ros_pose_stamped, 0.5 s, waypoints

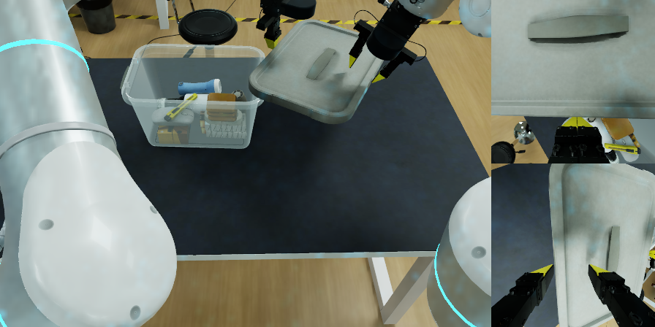R 795 -243 235, 16 25 -96, 51 81 29, 54. L 911 -44 226, 2 2 -100, -85 52 -1, 0. Camera 53 44 795, 65 -2 -76, -2 -100 1
right_pose: {position: {x: 0.7951, y: -0.2432, z: 0.2346}, orientation: {x: 0.276, y: 0.950, z: 0.142, w: 0.042}}
right_gripper: {position: 0.0541}
left_pose: {position: {x: 0.9105, y: -0.0437, z: 0.2263}, orientation: {x: -0.488, y: 0.873, z: 0.003, w: 0.012}}
left_gripper: {position: 0.0000}

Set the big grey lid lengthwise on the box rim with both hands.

right_pose: {position: {x: 0.7877, y: -0.2059, z: 0.2401}, orientation: {x: 0.313, y: 0.938, z: 0.143, w: 0.050}}
right_gripper: {position: 0.0513}
left_pose: {position: {x: 0.9169, y: -0.0293, z: 0.2280}, orientation: {x: -0.446, y: 0.895, z: 0.000, w: 0.009}}
